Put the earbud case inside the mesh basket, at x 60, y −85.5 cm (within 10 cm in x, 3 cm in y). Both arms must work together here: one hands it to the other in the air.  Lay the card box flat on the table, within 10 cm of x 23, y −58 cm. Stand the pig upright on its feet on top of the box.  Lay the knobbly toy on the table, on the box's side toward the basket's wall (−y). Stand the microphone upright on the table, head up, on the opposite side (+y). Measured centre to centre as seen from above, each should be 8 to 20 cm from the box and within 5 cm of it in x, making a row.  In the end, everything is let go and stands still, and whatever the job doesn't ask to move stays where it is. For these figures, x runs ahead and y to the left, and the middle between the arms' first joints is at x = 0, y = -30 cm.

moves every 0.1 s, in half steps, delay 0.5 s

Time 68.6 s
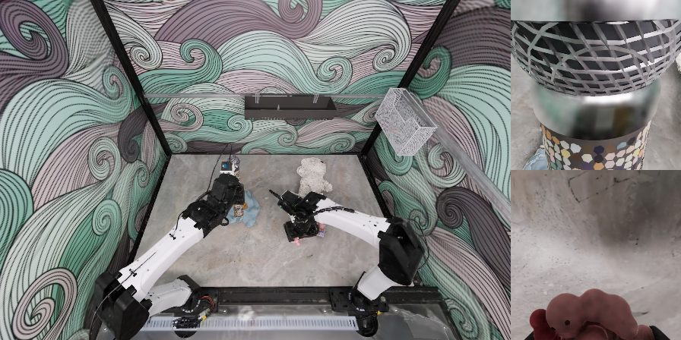C550 R543700332499600501597500524065 L484656365519550584598485487040

R582492507500490500500 L554502499528512498500
R580498514502492500500 L559504500528512498500
R577502518502494500500 L563510502528510498500
R572508529504494499500 L563514504526510497500
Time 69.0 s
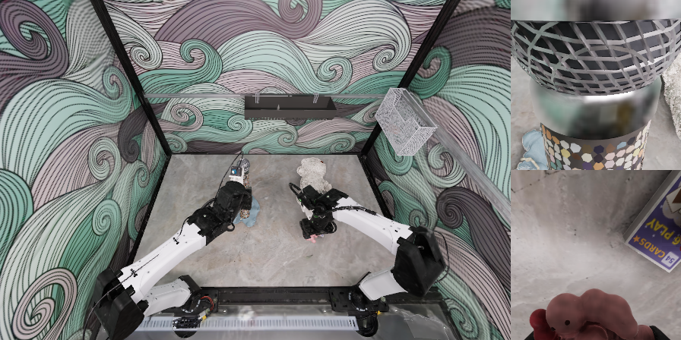C550 R558698334499600502597500526065 L492656362527543586596489476040

R566510542506496501500 L561512502526508495500
R563512552510496503500 L557508503527508492500
R542512545508494501500 L541502503523504493500
R542516545508498501500 L541498503525504491500
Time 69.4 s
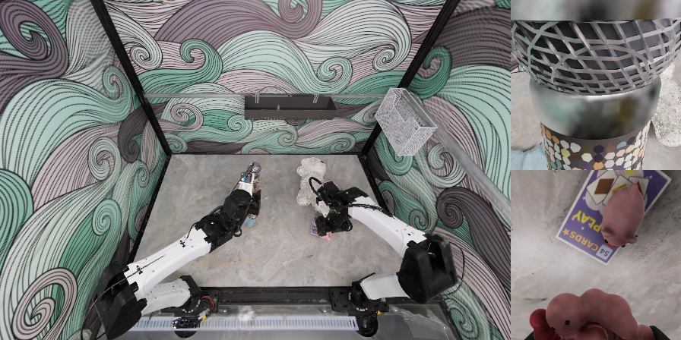C550 R573698336500600501597500523065 L501656360535533588594491466040

R547518548508504501500 L543494502527502488500
R560522555508510501500 L552498499528504486500
R547516548508508501500 L538502499523504489500
R544514555510508501500 L539502493524504487500
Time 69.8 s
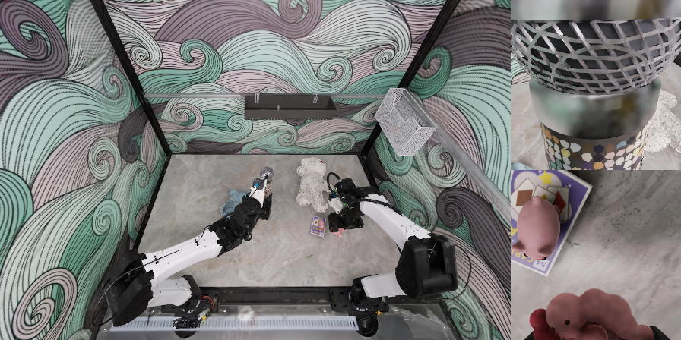C550 R586700341500600502598500518065 L512659359542525587591494458040

R549512562514510502500 L547498488528504482500
R545508563514510502500 L547500486526504482500
R539514553512510500500 L548518484522506487500
R528516543510506501500 L542522482522506487500
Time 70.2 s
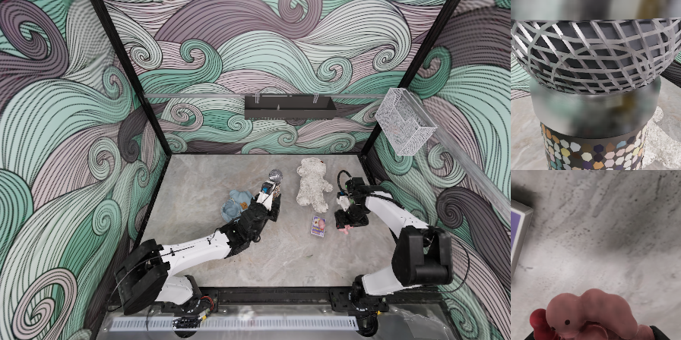C550 R595704345501600502599499511065 L520659358546515587589495454040

R516522530506502501500 L542532482519506487500
R509526519502500502500 L540544481513506492500
R501524510 L526552484510504497500
R494524503498496502500 L517552488506502499500
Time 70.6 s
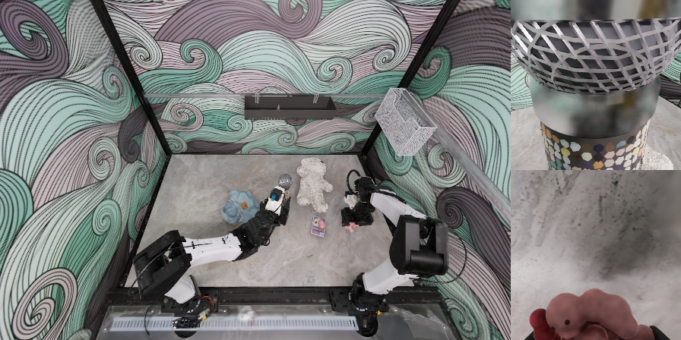C550 R603709350502600503600498502065 L529661356550505586586495450040

R494520499496496503500 L507554493504502501500
R494516501496496503500 L499558494
R494514499 L496558497503500504500
R494512499 L491560495
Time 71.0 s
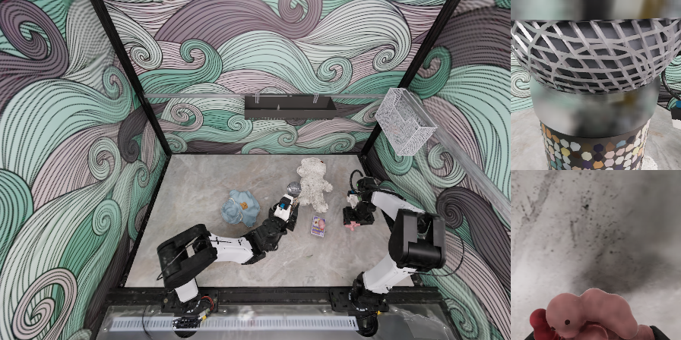C550 R606712352502600504600498498065 L537667354554499584584496446040

R494508501499496504524 L491554495501500504500
R495504505501496504524 L489550493
R495502505500496502514 L489546493
R495502505 L489544493502500502500
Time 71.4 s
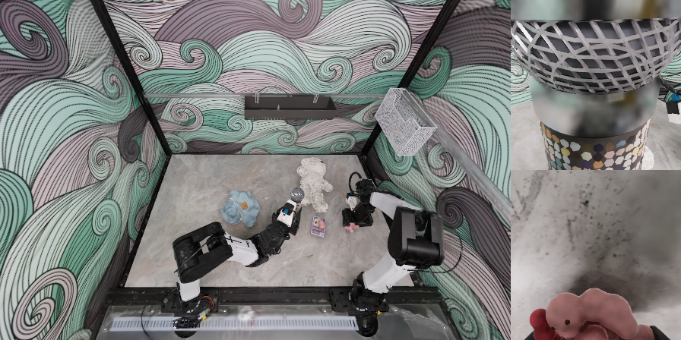C550 R606715351501600502600499498065 L540674353555499584583497445040

R495502505 L489540493501500504500
R495502505 L487534494
R497492504 L487526494
R497480504 L487524494
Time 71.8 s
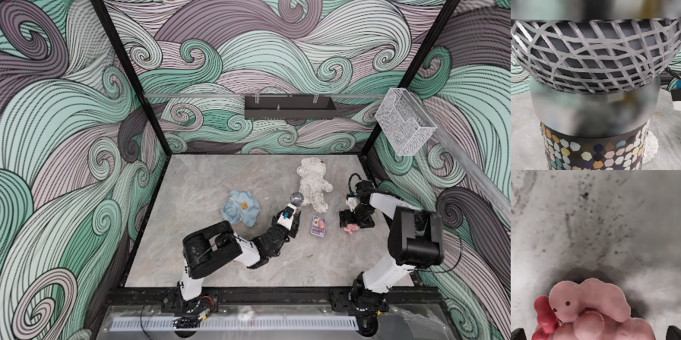C550 R606716351501600501600499498088 L541681354555501584584499445040

R497460504 L487524494
R497440506 L487522494
R497420504 L489518493
R496410501 L494506497
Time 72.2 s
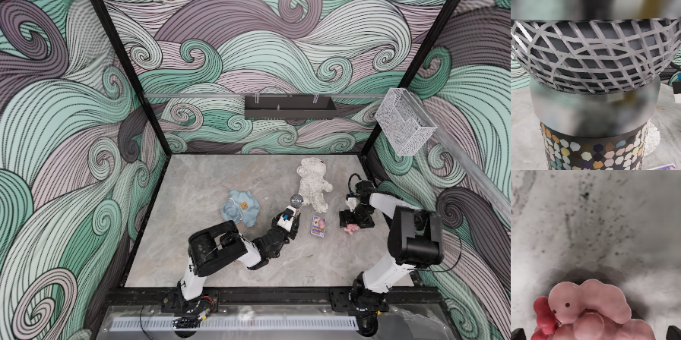C550 R606716351501600501600499499088 L541684354555502584584499445040

R496412497 L498496498
R495436493 L500494500
R494446489
R494452489
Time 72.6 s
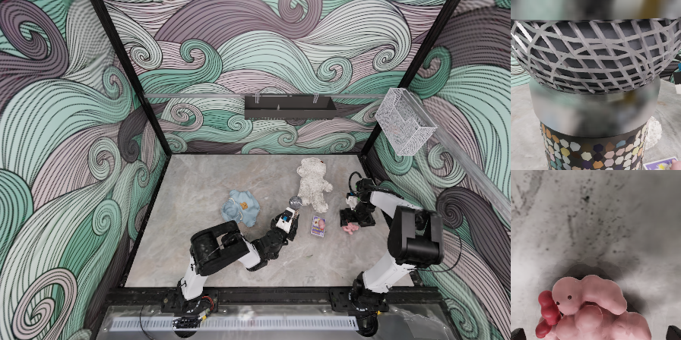C550 R606713351501600500600499499088 L539687353555503583584500445040

R495448493 L500504500
R496448497 L500504500
R496452497
R496454497 L500504500
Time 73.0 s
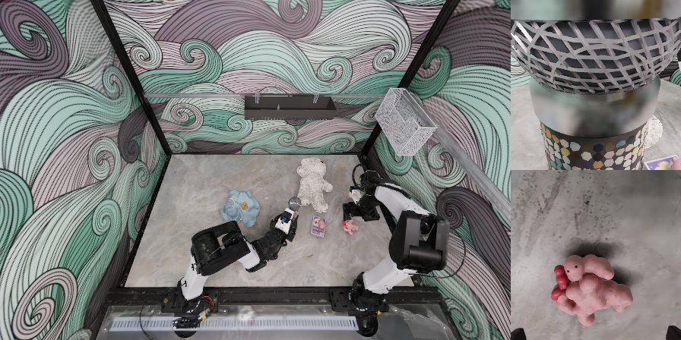C550 R607704352501600502600499499088 L539687353555501584584500445040

R496456499
R496456499 L500504500
R496458499
R496464499
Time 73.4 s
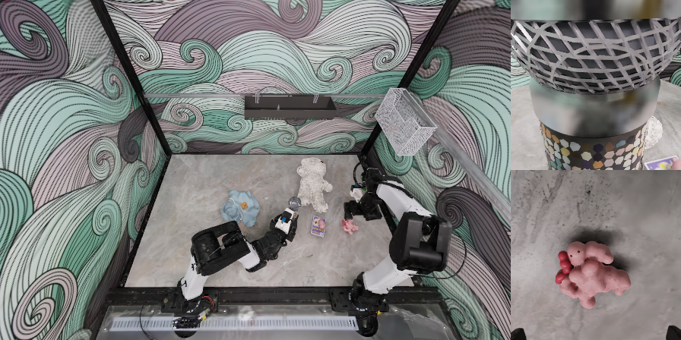C550 R606700352501600500600499499088 L539687353555501584584500445040

R496470499
R496474499
R496474501506498501500
R496476503506498501500
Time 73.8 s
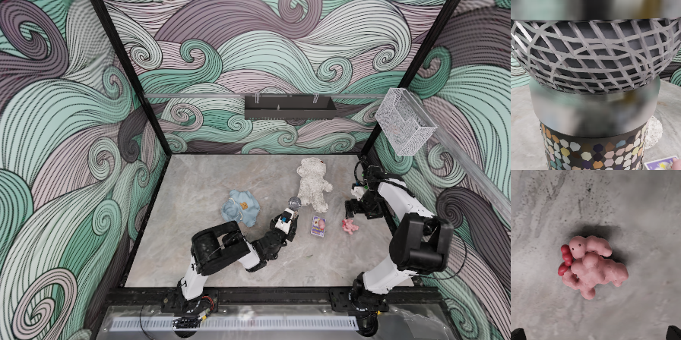C550 R606697351501600499600499499088 L539687353555501584584500445040

R496484503
R498496500
hold
hold
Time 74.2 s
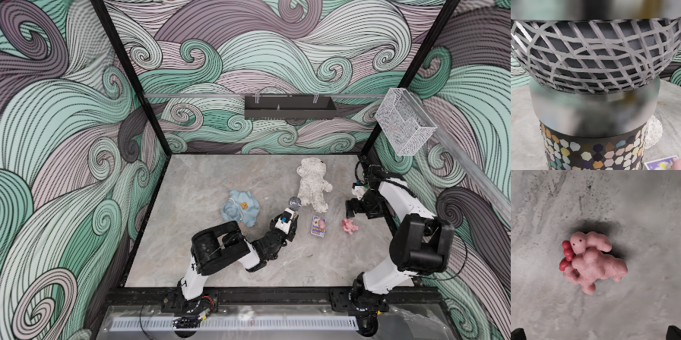C550 R606695351501600499600499499088 L539687353555501584584500445040

hold
L500504500
L500506500
L500506500
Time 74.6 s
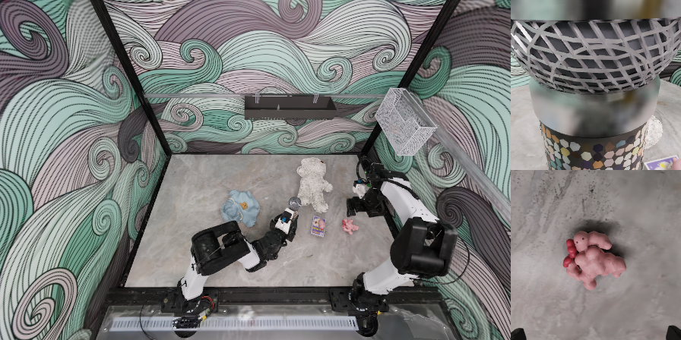C550 R606692351501600502600499500088 L539687353555501584584500445040

L500506500
hold
hold
hold
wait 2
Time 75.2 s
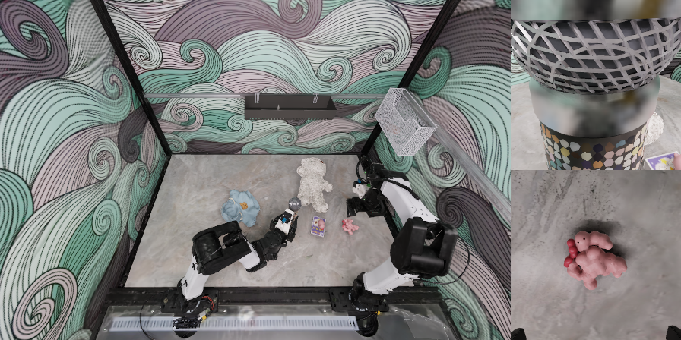C550 R606692351500600502600500500088 L539688353555502583584501445040

hold
hold
hold
hold
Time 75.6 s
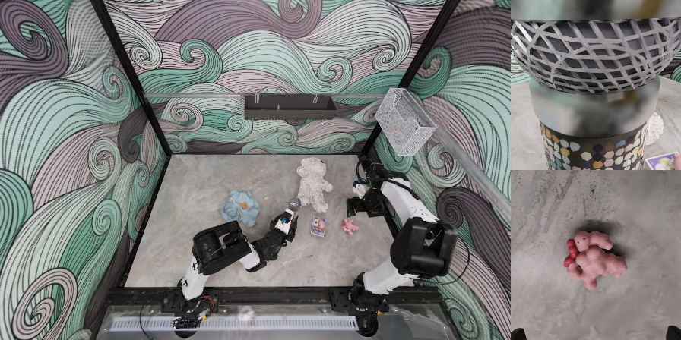C550 R606692351500600502600500500088 L539688353555502584584500445040

hold
hold
L500500500500500500528
L500498500500500500528
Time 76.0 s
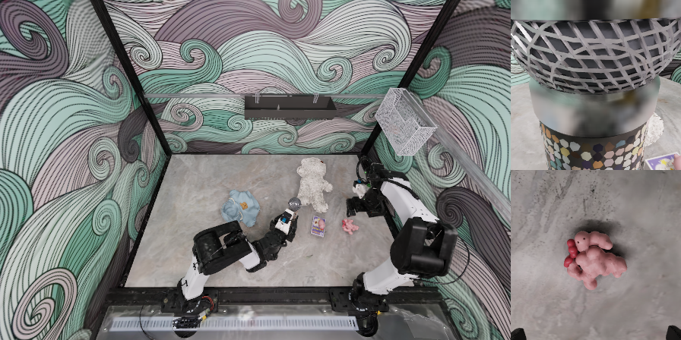C550 R606692351500600502600500500088 L539688353555502584584500445040

L500500500500500502518
L500504500
L500506500
L500504500
L495500491
L490498483
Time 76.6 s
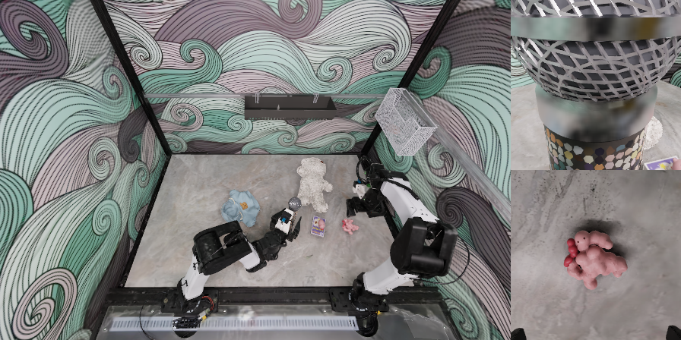C550 R606692351500600502600500500088 L539687353555500584584499445066

L477488467
L470474460
L474466471
L477468477
L477480481
L475486477
L479484479
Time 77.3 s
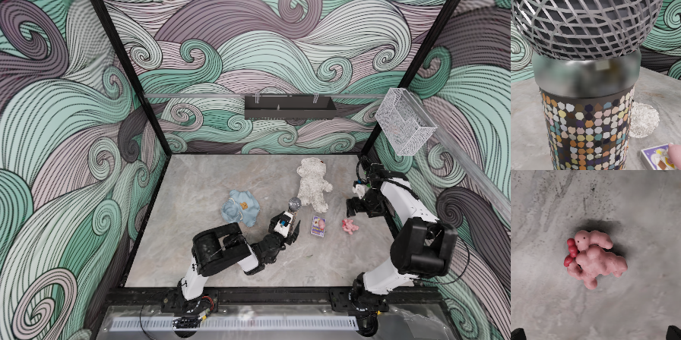C550 R606692351500600502600500500088 L537689349556503583583501444067

L482484484
L484486488
L484490488
L484492488
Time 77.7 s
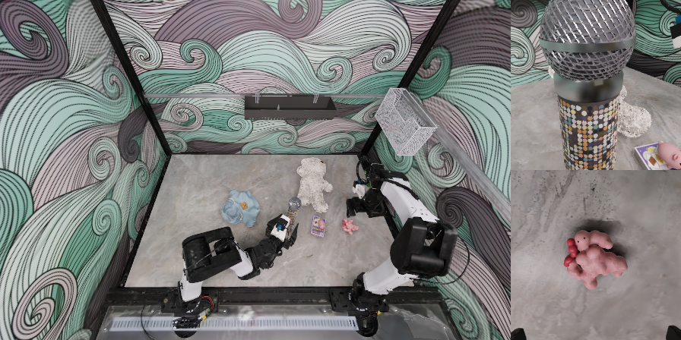C550 R606692351500600502600500500088 L534685344556501583583500444067

L484492488
L487492492
L490494497
L492496499
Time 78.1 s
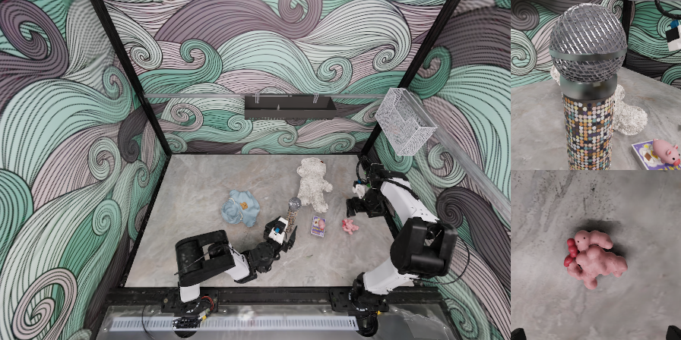C550 R606692351500600502600500500088 L532683341556501583583500444067

L494498501
L494498501
L496496501
L496496501
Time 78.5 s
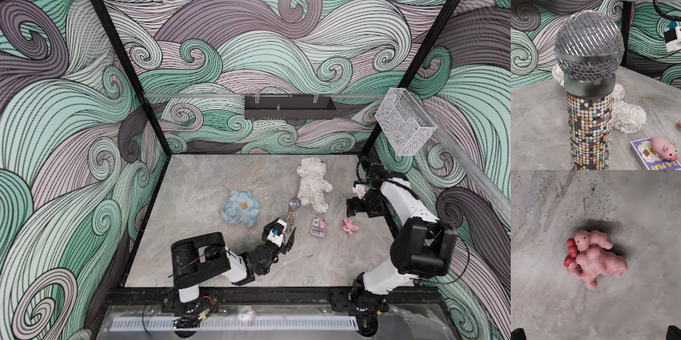C550 R606692351500600502600500500088 L531682339556501583583500444067

hold
hold
hold
hold
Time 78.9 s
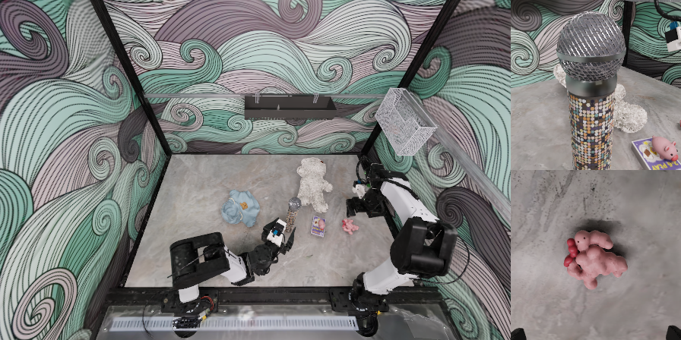C550 R606692351500600502600500500088 L530682339555501583583500445067

hold
hold
hold
hold
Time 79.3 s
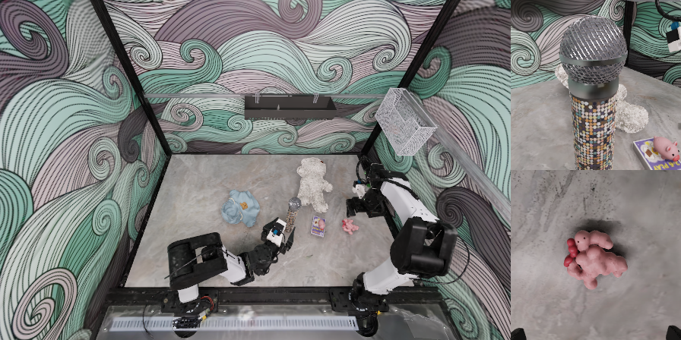C550 R606692351500600502600500500088 L530681339555501584584501445067

hold
hold
hold
hold
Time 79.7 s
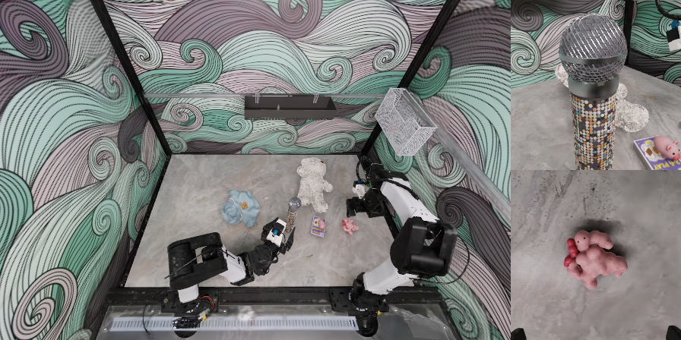C550 R606692351500600502600500500088 L530681339555501584584501445067

hold
hold
hold
hold
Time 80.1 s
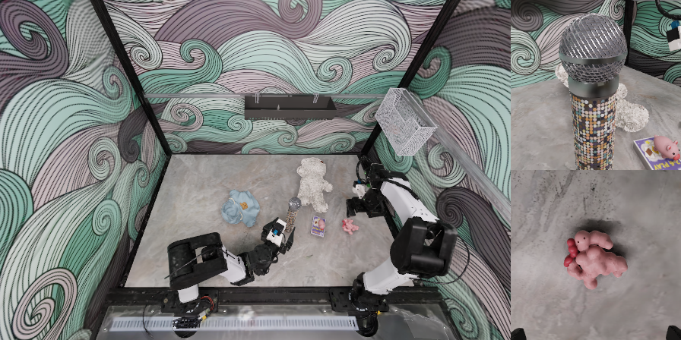C550 R606692351500600501600500500088 L530681339555501584584501445067

done
